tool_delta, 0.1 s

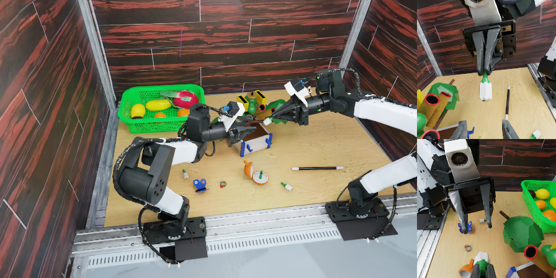R 217 559 708, -96 26 -8, -8 -1 100, 6. L 136 586 690, 96 0 27, 26 18 -95, 36. Camera 835, 0 68 73, 100 0 0

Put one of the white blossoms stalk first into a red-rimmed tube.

R502499499501500501494 L500500500500500500499
